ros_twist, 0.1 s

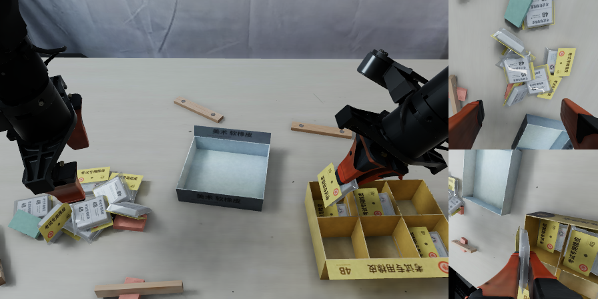R 319 -160 105, 2 54 -84, 8 -84 -54, 8. L 317 184 118, 9 -12 -99, 98 19 7, 81. Camera -11 -12 476, 71 2 -71, 2 -100 -1

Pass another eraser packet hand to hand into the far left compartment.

right_twist: {linear: {x: 0.007, y: -0.015, z: -0.024}, angular: {x: -0.08, y: 0.07, z: 0.01}}
right_gripper: {position: 0.000}
left_twist: {linear: {x: 0.000, y: 0.007, z: -0.011}, angular: {x: 0.12, y: 0.01, z: 0.09}}
left_gripper: {position: 0.082}
